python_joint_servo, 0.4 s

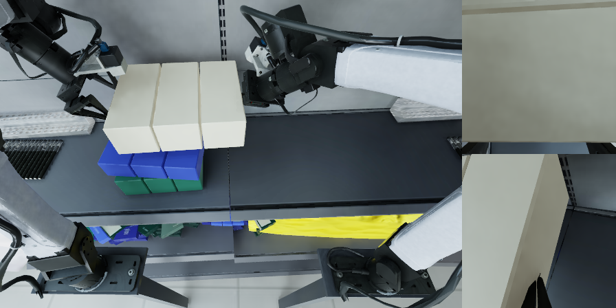R joints 35 95 77 -30 -11 25, 351 -18 203, 42 55 -72, 36 -83 -43, 0. L joints 10 101 99 -88 30 97, 326 285 223, 9 -48 -87, -99 -8 -6, 92. Camera -83 2 571, 59 1 -80, 1 -100 -1
right.servo_j([0.618, 1.651, 1.345, -0.525, -0.198, 0.443])
right.gripper.move(0.000)
left.servo_j([0.178, 1.757, 1.726, -1.542, 0.516, 1.690])
left.gripper.move(0.092)

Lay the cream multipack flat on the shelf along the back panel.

right.servo_j([0.540, 1.531, 1.319, -0.574, -0.416, 0.313])
left.servo_j([0.036, 1.732, 1.767, -1.500, 0.676, 1.526])
